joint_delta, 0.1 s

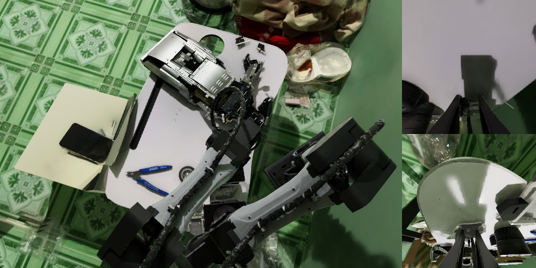R joints 94 101 59 -57 17 -57, 31 -38 24, 30 -12 -95, 47 88 4, 19. L joints -74 125 93 -64 8 -46, 84 -80 14, -16 5 -99, -46 -89 3, 33. Camera 59 5 799, 20 -13 -97, -54 -84 0

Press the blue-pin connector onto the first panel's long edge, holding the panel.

R501514506484502496499 L511490538430501512502
